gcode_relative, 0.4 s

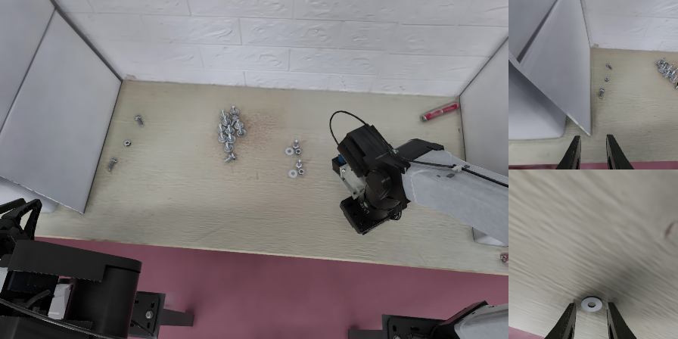R 214 -170 13, -1 0 -100, 55 -84 0, 31. L 144 411 166, 88 -3 -48, -1 -100 6, 26. Camera -4 1 703, 41 7 -91, 9 -100 -4

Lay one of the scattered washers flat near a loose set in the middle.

T1 G91 G1 X-0.3 Y-0.1 Z0.2 A-0.3 B-0.1 C0.1 S16.5
T2 G91 G1 X0.7 Y-44.6 Z-0.7 A15.7 B9.2 C-3.7 S26.4
